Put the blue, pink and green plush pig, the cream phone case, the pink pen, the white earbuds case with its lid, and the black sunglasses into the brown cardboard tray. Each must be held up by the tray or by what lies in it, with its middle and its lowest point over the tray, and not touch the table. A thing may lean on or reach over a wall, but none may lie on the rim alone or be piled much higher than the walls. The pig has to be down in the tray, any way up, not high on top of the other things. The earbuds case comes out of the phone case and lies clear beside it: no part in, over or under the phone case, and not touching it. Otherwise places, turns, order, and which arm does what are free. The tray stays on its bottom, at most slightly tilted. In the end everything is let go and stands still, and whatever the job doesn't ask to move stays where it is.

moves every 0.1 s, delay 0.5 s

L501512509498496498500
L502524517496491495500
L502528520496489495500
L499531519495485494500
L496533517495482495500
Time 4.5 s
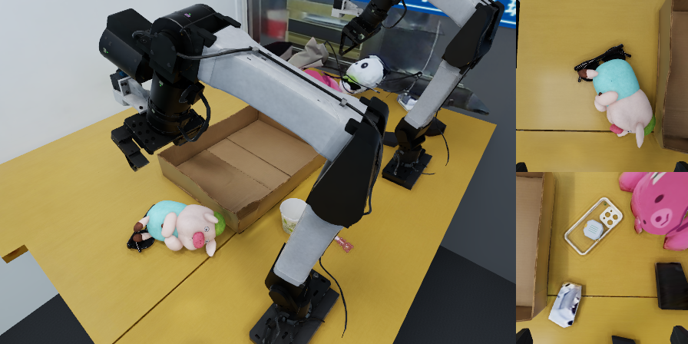C541 R569587495466590529563499578095 L453585361463588529564502577094

L496531516495482495500
L496534515495480494500
L496535514494479494500
L497531510495481495500
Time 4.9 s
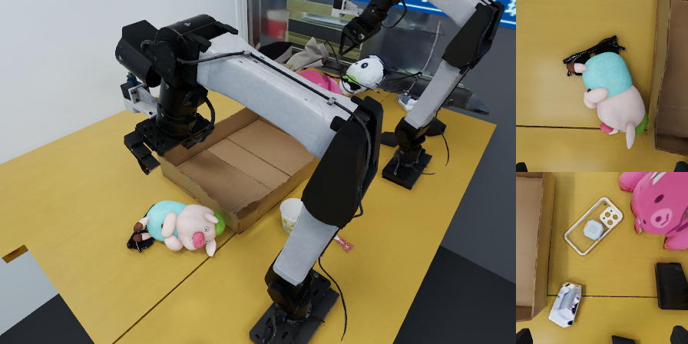C541 R569587495466590529563499578095 L456595367468592522559501581094

L499531507495482495500
L499527504496483495500
L499526504496484495500
L500522503496487496500
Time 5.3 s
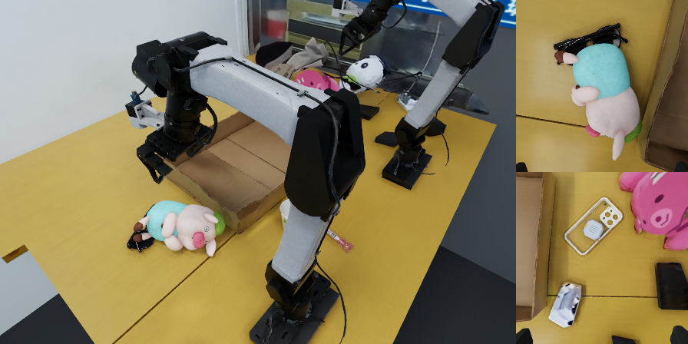C541 R569587495466590529563499578095 L456606373473596512546502589094

L501519501496489496500
L501515499497491497500
L501514498497492497500
L502514497497493497500
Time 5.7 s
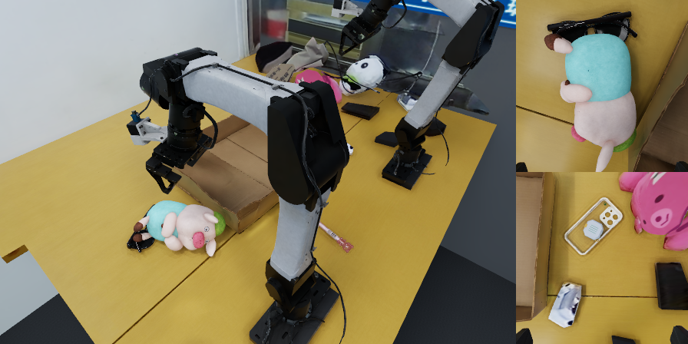C541 R569587495466590529563499578095 L456614375477597505534503594094

L502513497496494496500
L502513498496494496500
L502513498497494496500
L503510498497495497500
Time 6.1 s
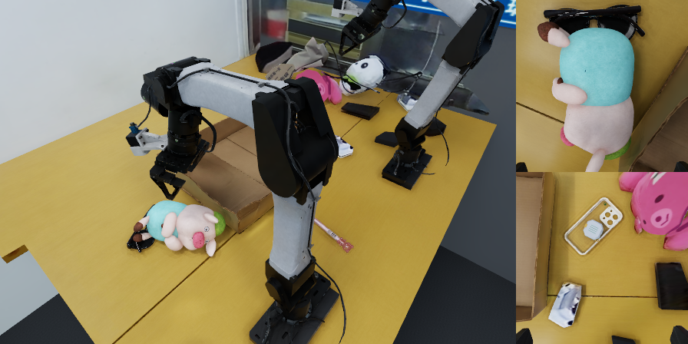C541 R569587495466590529563499578095 L455618377480598502526503597094

L503507497498497497500
L503505497498498498500
L504504497497499498500
L504504496497499498500
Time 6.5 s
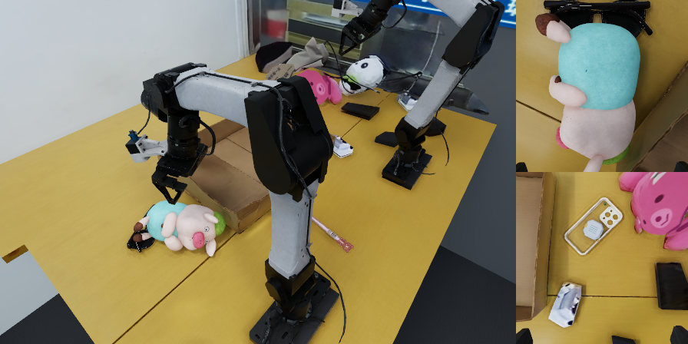C541 R569587495466590529563499578095 L455622377483599500521504598094

L504504496497499498500
L504504496497499498500
L504503497498499498500
L503501497
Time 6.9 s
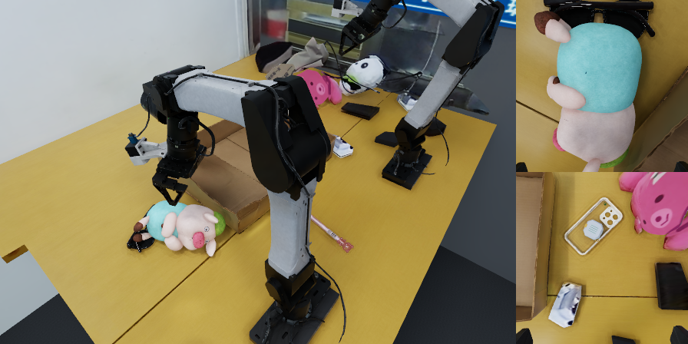C541 R569587495466590529563499577095 L455623377483599500519504598094

L503500498
L502500498
hold
hold
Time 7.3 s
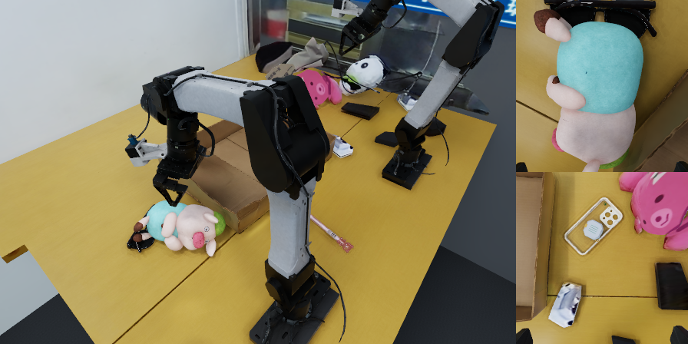C541 R569587495466590529563499577095 L455623377484599499518504598094

hold
hold
L499514499
L499528497500501500500
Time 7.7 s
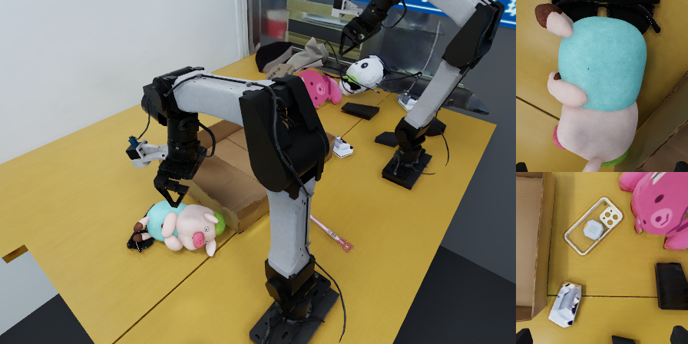C541 R569587495466590529563499577095 L456624376485599498518505598094

L498537498
L493535502502501503500
L489531506504501505500
L487532507505501505500
L487533506504501505500
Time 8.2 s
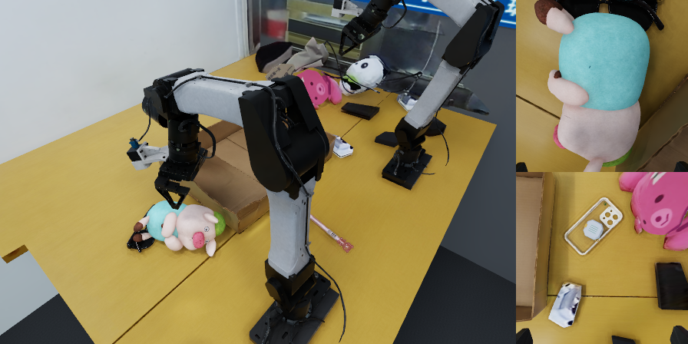C541 R569587495466590529563499577095 L458630374488599494518508598094

L487534506504501504500
L487526507504501505500
L487520506504501505500
L487511506504501505500
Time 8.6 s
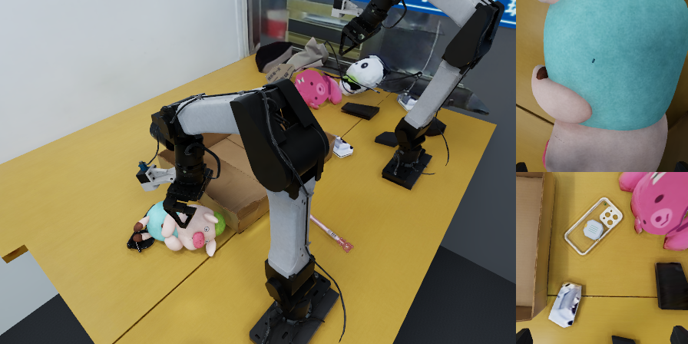C541 R569587495466590529563499577095 L459642373489599494519508598094

L488507506504501504500
L490504505503500503500
L491502503503500502500
L492501502502500502500
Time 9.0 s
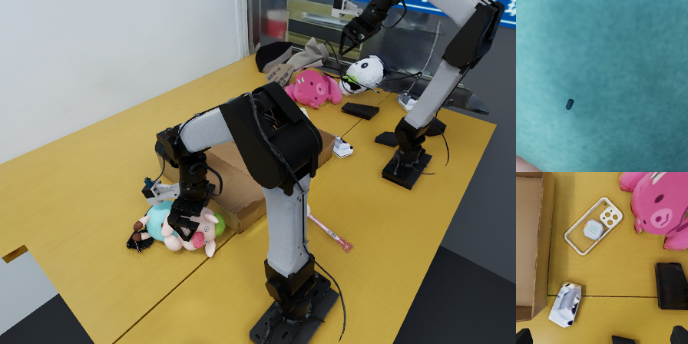C541 R569587495466590529563499577095 L459651373488599494519508598094

L492501502
L493501502502500502494
L493500502502500502494
L494500502502500502488
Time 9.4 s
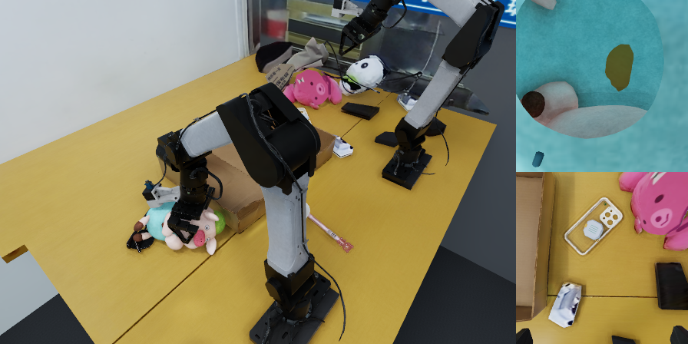C541 R569587495466590529563499577095 L458652374487599496520507598094

L495500502502500501488
L497500502501500501488
L498500502501500501488
L499500502501500500488
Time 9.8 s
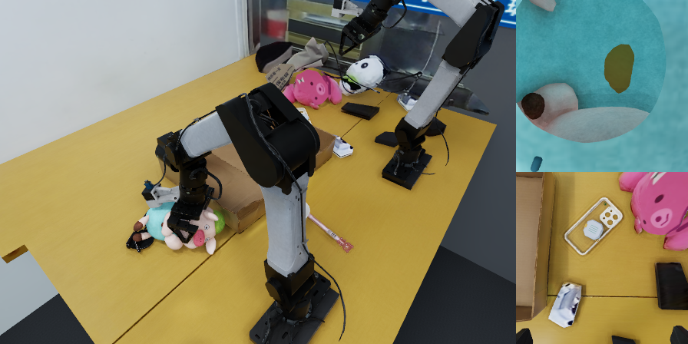C541 R569587495466590529563499577095 L457652374486599496519507598091

L499500501501500500494
L500500501500500500494
L499483494500500500494
L498466487500501500504
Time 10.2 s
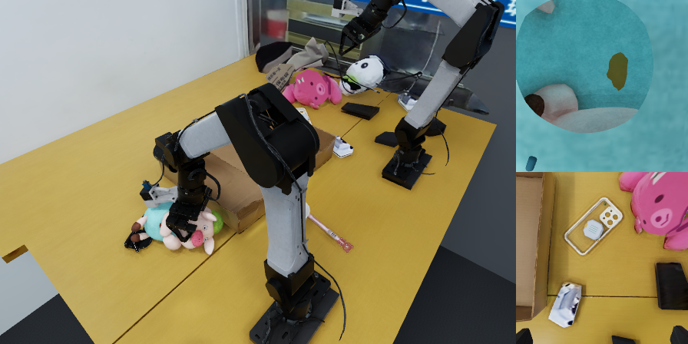C541 R569587495466590529563499577095 L456652374485599497519506598085

L500444491501506500500
L503423499502512500500
L506436504502512500500
L511461499500508498500
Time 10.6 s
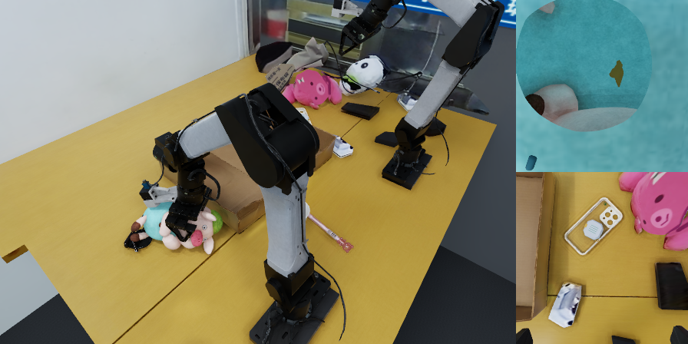C541 R569587495466590529563499577095 L456652374485599497519506598085

L516486493497505496500
L516494493497503495500
L512493496499502497500
L510492498
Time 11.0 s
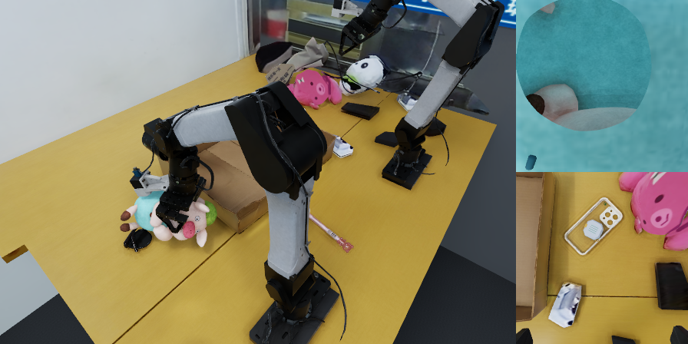C541 R569587495466590529563499577095 L452636375481598502525503597085

L507492499
L505492500
L501493501
L499495502
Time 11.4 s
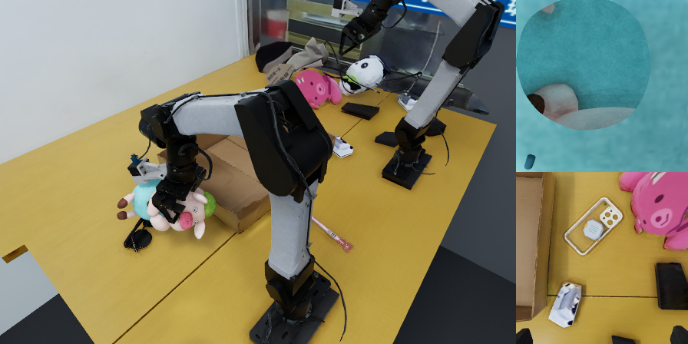C541 R569587495466590529563499577095 L454634373484599500527504596085

L498497502
L497498502
L498499502
L498499501
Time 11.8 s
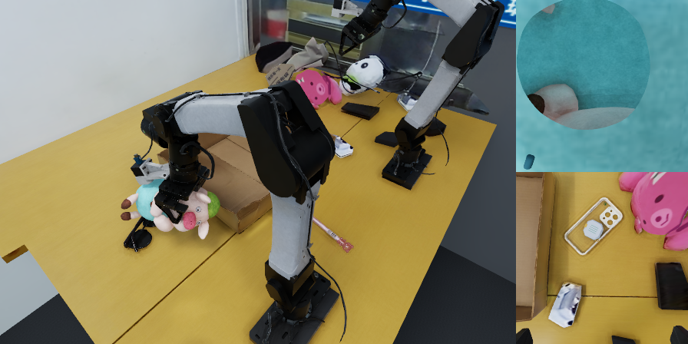C541 R569587495466590529563499577095 L456633372486599500529504596085

hold
hold
L503484509500506500500
L508469518501513500500
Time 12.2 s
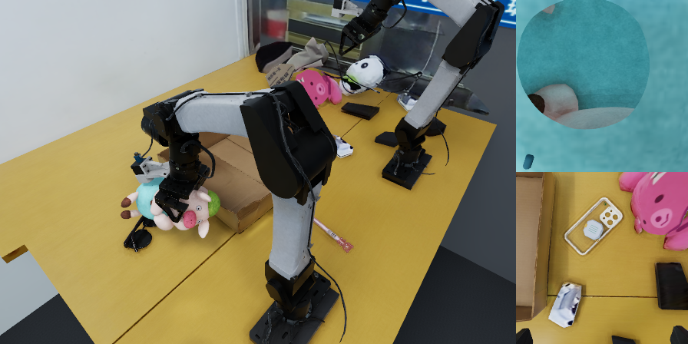C541 R569587495466590529563499577095 L456632372485599500529504596085

L515469529501515500500
L522481532500514498500
L527494531497512496500
L526503531496509495500
L523507534496507495500
L522510535497505496500
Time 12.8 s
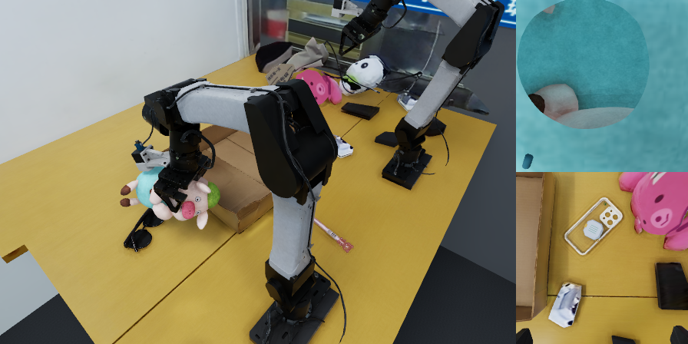C541 R569587495466590529563499577095 L456623379482598506537502593085

L521512536497504497500
L521514536497504497500
L520515536497505497500
L518523534498507498500
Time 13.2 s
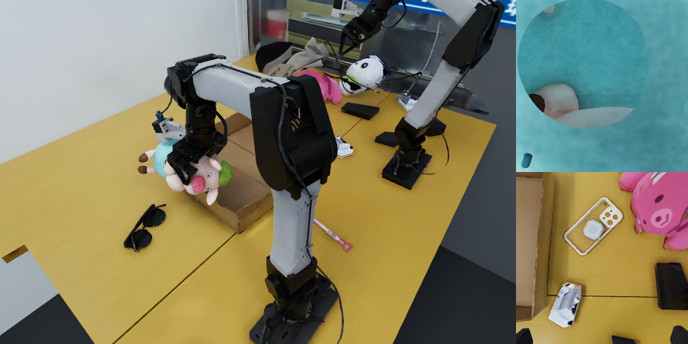C541 R569587495466590529563499577095 L466619392484598508552501585085

L517530531498508498500
L515534530498509498500
L509543523499508498500
L504547515499507498500
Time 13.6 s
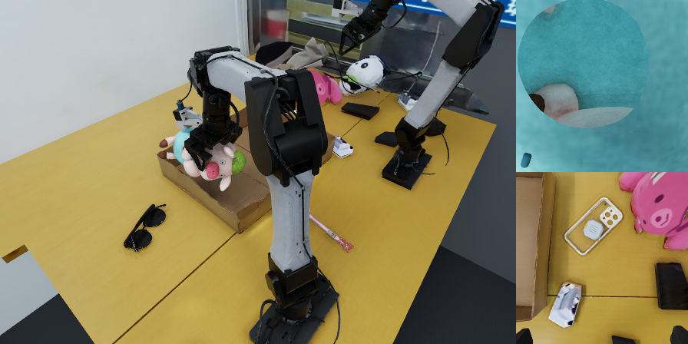C541 R569587495466590529563499577095 L473620403486599509559501581085

L500543507499505499500
L499540504499503499500
L498536504
L499535502
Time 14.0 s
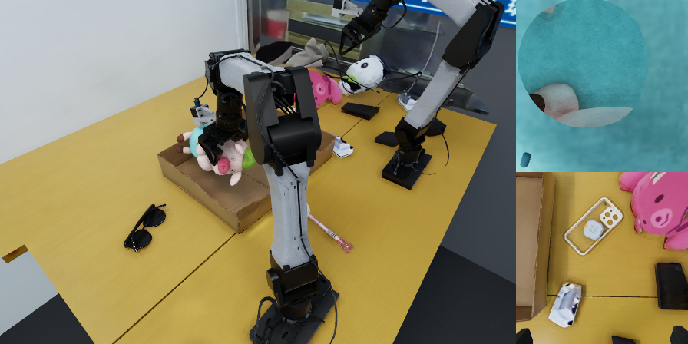C541 R569587495466590529563499577095 L479627412488599510567500574085

L499532501
L499529500
L499527500
L499526499
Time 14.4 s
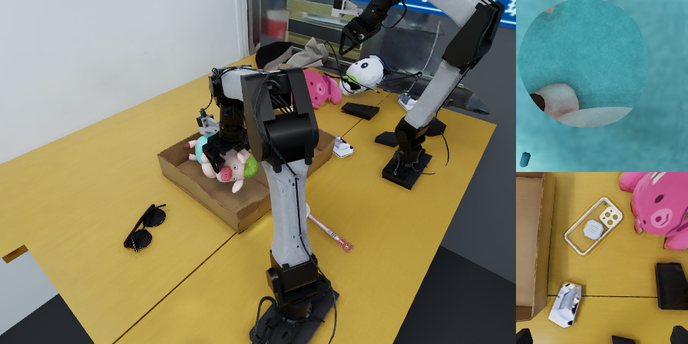C541 R569587495466590529563499577095 L480636413489599511570499572085

L500527497497500499500
L500525496497500499500
L500524496496500499500
L500523497497500499500
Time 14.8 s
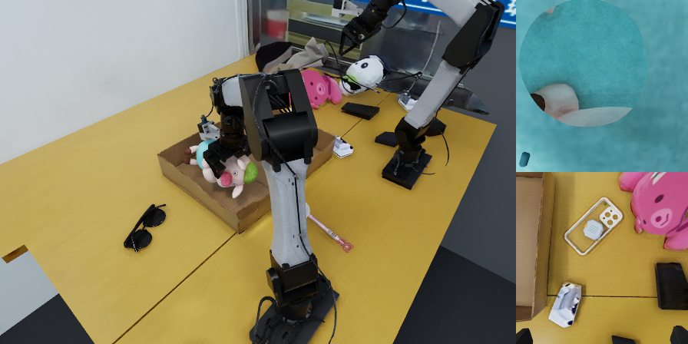C541 R569587495466590529563499577095 L479640414489599512570499572085

L500521496497500499500
L501520495496500499500
L501518495496500499514
L501518495496500499510
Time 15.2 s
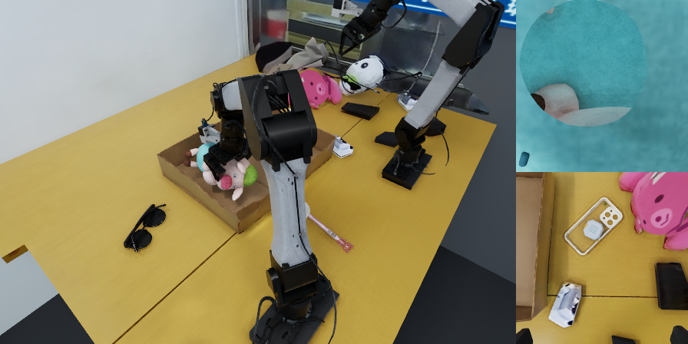C541 R569587495466590529563499577095 L479643414489599513570499571085

L501517495496500499507
L501518495496500498500
L501516494496500498500
L501512495497500499500
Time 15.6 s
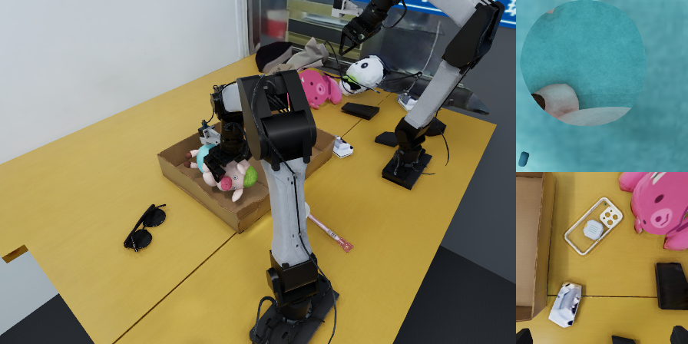C541 R569587495466590529563499577095 L479644415489598513570499571090

L500505496
L500501498
L500500498
L500500498
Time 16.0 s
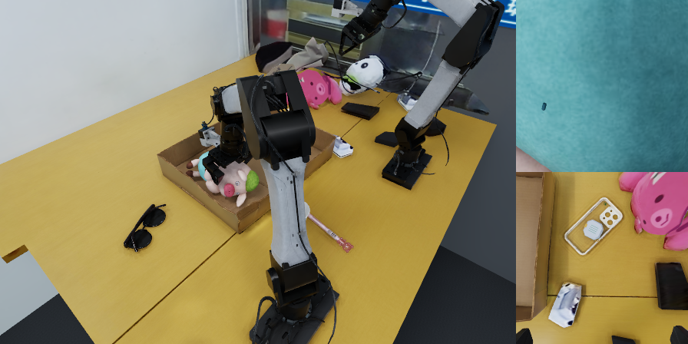C541 R569587495466590529563499577095 L479647414490599511570500571094

L500500498
L500500498
L500500498
hold
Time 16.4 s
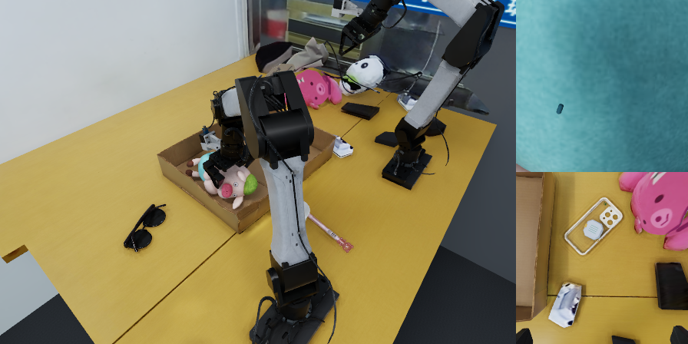C541 R569587495466589529563499578095 L479648414490599510570500571094

R494510505500496500500 L499485499
R489520509500492500500 L499469499
R486524511499490499500 L499461500
R481527513499487500494 L500450503502501501495
R479527516500485501494 L501445501503501502495
R479530516500484501500 L503440498504502503500
R479529516501483501500 L513443491505503504488
R479528516501482502500 L524449484506504505494
R480527515501483502500 L531457480506504505494
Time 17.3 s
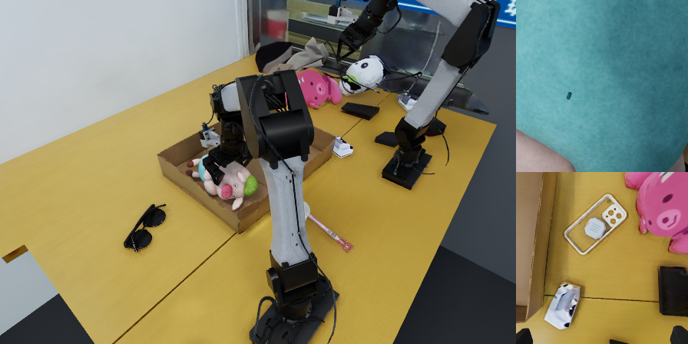C541 R567593497466591525558499582093 L479642414491599508570501571092

R481526513501483502493 L536470477505503505490
R482526512500483502493 L536481475504501505494
R483526511500482502500 L536488475504500505495
R484526511500482501495 L535491476505500504492
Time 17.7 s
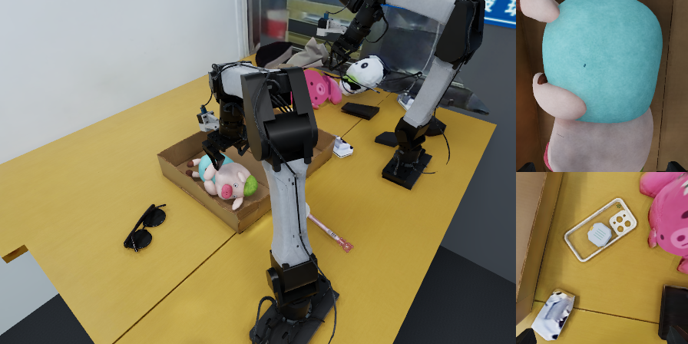C541 R561604502464592518544499590090 L483627412488598513573499569081

R485526509499482501495 L534492478506499504494
R486525508499482501500 L534494479506498504500
R488524506499482501500 L534496481507497504494
R488522506499483501500 L533498482507497504494
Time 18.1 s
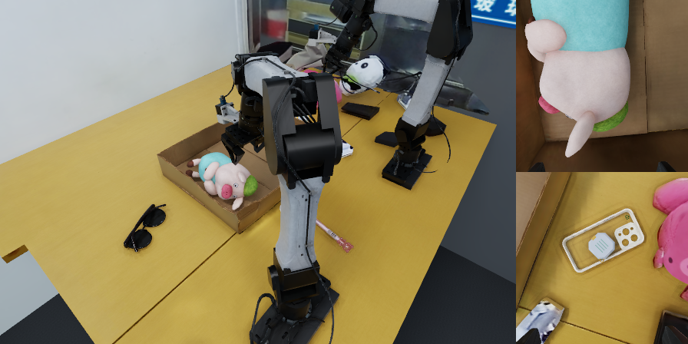C541 R557611506462592514532499595084 L495623404487598515576501565073

R488521505499483501500 L532499483508496504500
R492514503499487502500 L520496491507496503500
R492511504500487502493 L520497491508495502500
R492510504500486503493 L523498489507495502500
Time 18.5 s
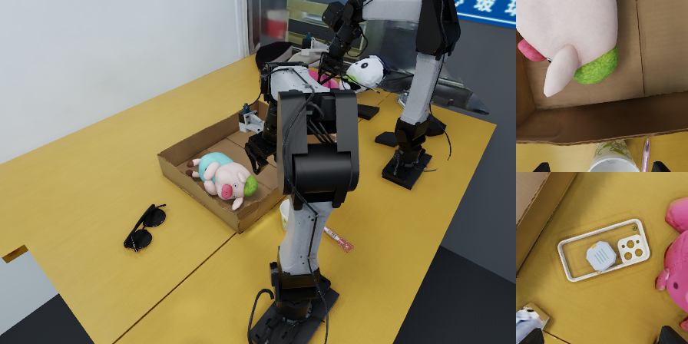C541 R552621510462592507515499599079 L509624394485598516579502562062

R491514505499484502500 L531502483507497503500
R493511504498488502500 L522498489507496502500
R493510503499487502500 L519499489507495502494
R494508502499487502500 L522500487507495502494
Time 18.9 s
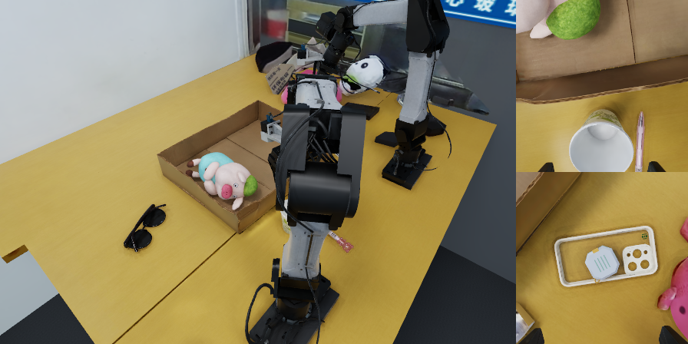C541 R550626511463593502502499600075 L518626388483597518579503561061

R493511502499485501500 L530503482507497502494
R495509501498488501500 L521500489507496501500
R496509499498487501492 L519501489507494501491
R497508499498487501492 L520502489507494501493
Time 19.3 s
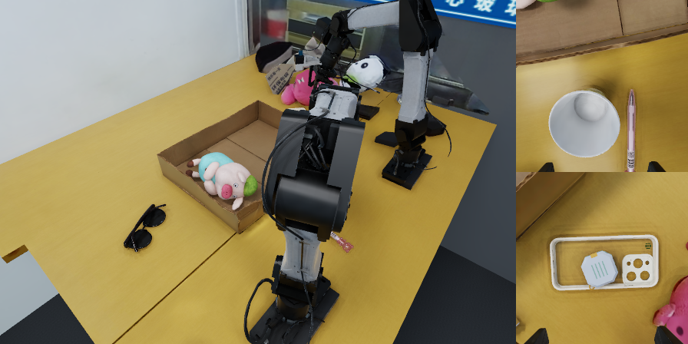C541 R549631512463593498492499600073 L526628383481596520580503560058

R497509498497486501500 L526505485507497502500
R498509497496488501500 L521505488506496502500
R500508494496490500500 L514507493506495502494
R501505494496491500500 L510507496507496502494
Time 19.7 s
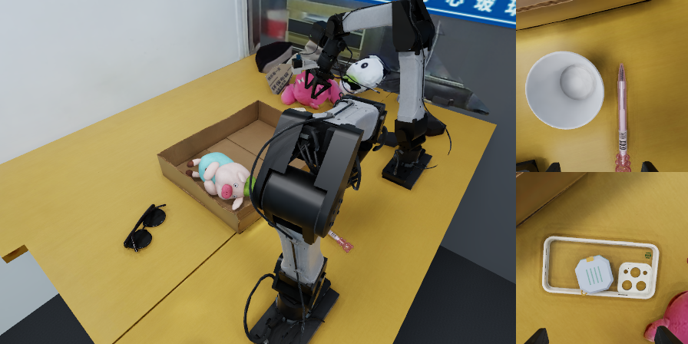C541 R547634514464593495481498598070 L535631378480595522580503559049

R502503494496492500500 L509507497507497502491
R501504494495493500500 L509505499506498502494
R502504493495494500500 L507504501506498501500
R502504493495495500500 L506503501506498501500
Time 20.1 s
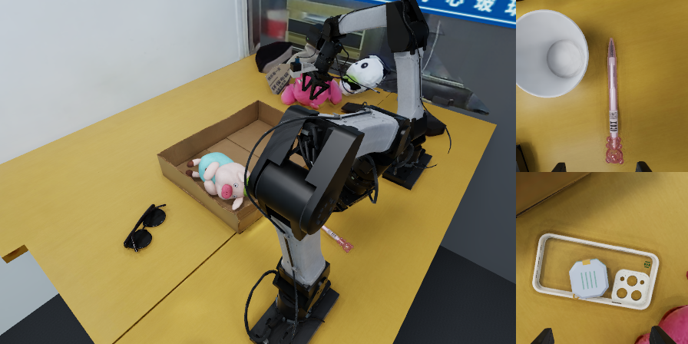C541 R546637515465593492469496595066 L544634372479594525581503558042

R502503493495495500500 L505502500505498501500
R502503493495496500500 L506502501505499501500
R502504493494496500500 L506502501505499501500
R502503493494497500500 L504501501505499501500
